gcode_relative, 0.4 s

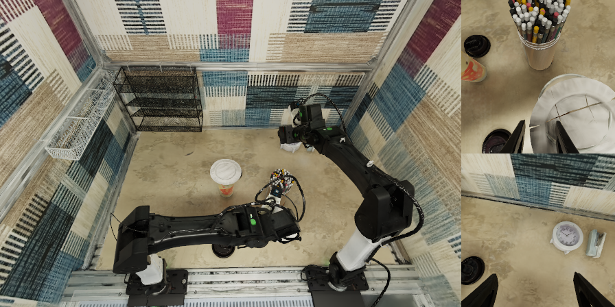R 483 -187 247, 74 14 -66, 19 -98 0, 82. L 156 -65 184, 56 -29 -78, -47 -88 0, 35. Camera -121 59 872, 62 -1 -78, -2 -100 0

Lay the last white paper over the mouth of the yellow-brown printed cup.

T1 G91 G1 X0.0 Y0.0 Z0.0 A0.0 B0.0 C0.0 S81.5
T2 G91 G1 X0.2 Y0.8 Z0.3 A0.0 B-0.3 C-0.2 S0.0
